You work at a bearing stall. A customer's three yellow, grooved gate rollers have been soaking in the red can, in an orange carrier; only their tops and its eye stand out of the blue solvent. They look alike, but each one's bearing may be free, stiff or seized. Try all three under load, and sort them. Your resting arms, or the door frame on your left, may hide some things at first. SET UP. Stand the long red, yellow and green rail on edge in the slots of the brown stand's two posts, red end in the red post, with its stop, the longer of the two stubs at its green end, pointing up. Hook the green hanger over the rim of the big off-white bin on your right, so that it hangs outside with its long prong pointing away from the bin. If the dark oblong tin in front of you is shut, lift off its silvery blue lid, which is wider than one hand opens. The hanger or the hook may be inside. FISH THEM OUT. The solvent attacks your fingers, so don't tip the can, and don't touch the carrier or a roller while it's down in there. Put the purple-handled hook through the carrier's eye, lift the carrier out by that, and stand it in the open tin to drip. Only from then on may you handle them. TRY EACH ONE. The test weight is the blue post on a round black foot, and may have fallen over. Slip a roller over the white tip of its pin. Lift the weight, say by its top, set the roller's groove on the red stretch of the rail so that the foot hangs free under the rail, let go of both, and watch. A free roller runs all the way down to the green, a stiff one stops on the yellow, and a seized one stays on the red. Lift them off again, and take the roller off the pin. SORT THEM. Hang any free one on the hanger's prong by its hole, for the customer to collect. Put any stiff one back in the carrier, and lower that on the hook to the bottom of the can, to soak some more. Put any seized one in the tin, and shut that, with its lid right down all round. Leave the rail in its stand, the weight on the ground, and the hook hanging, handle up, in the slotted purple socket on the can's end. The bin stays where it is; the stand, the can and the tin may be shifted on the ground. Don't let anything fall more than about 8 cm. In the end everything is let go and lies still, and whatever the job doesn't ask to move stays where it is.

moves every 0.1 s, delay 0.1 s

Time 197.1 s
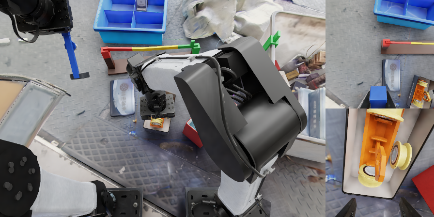C567 R498646301504600494600497505057 L440582337492586550599500516016

R492502506506514504500
R493503506505510503500
R492502506505508503500
R493503506504507503500
R494505504503507502500
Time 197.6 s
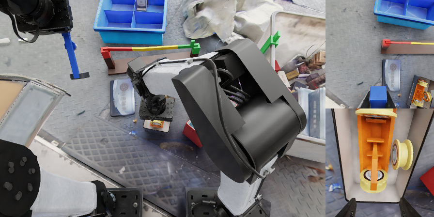C567 R497648301501600497600498491057 L440582337492586550599500516016

R495504504503506502500
R495502504502504501500
R496502503502503501500
R496501503
R496501503
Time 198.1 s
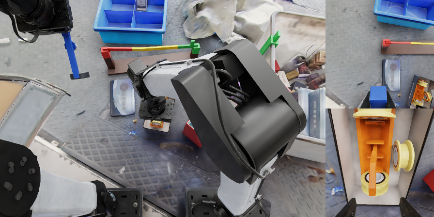C567 R496649301500600498599499487057 L440582337492586550599500516016

R496501502
R497501502
R498501501
hold
hold
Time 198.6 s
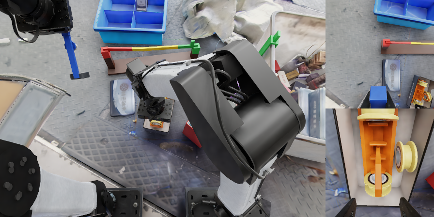C567 R495649301499600499599500485057 L440582337492586550599500516016

hold
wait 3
R499512502
R497524504
R497528504
R498525504
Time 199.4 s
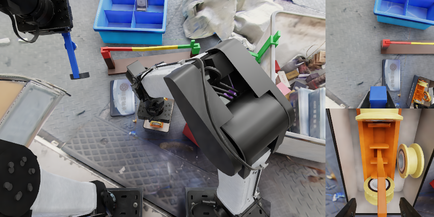C567 R495655302501600498599499485057 L440582337492586550599500516016

R499515502
R501510500
R502505499
R502503499
hold
